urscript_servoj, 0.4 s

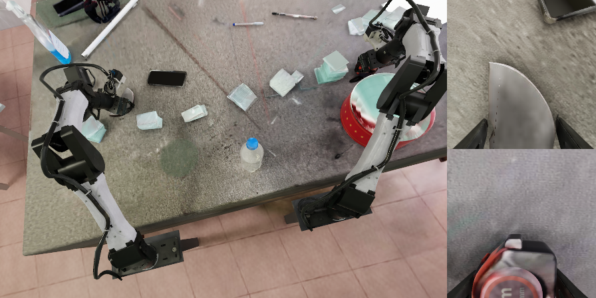R joints -38 145 128 -59 -11 -39, 453 -606 25, 32 2 -95, 5 -100 0, 75. L joints 8 145 122 -48 22 43, 568 322 19, 37 -31 -88, -63 -78 1, 70. Camera -1 -12 776, 35 0 -94, -23 -97 -9
servoj([-0.6578, 2.5329, 2.2316, -1.0322, -0.2003, -0.6824]) # right
rq_move(47) # right
servoj([0.1467, 2.5258, 2.1344, -0.8362, 0.3776, 0.7577]) # left
rq_move(60) # left

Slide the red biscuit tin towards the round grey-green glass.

servoj([-0.6790, 2.5011, 2.3638, -1.2164, -0.2153, -0.7022]) # right
rq_move(11) # right
servoj([0.1666, 2.4296, 2.1361, -0.9452, 0.3907, 0.7880]) # left
rq_move(22) # left
